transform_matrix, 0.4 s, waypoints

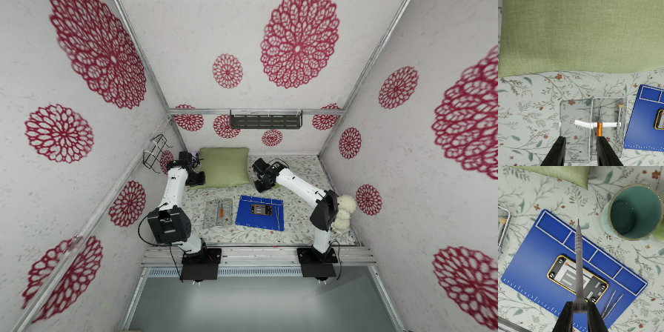R 314 -16 179, 22 16 -96, 46 -89 -4, 14. L 335 330 207, 30 -15 -94, 7 -98 18, 30. Camera -127 64 887, 66 -1 -75, -1 -100 1
right matrix: 0.861 0.457 0.222 0.314 0.431 -0.888 0.157 -0.016 0.269 -0.039 -0.962 0.179; gripper: 0.014
left matrix: 0.951 0.070 0.303 0.335 0.121 -0.981 -0.153 0.330 0.286 0.182 -0.941 0.207; gripper: 0.030

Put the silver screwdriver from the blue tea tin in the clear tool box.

right matrix: 0.905 0.136 0.402 0.235 0.049 -0.975 0.219 0.123 0.422 -0.178 -0.889 0.169; gripper: 0.000
left matrix: 0.950 0.071 0.303 0.335 0.121 -0.981 -0.152 0.330 0.286 0.182 -0.941 0.208; gripper: 0.031
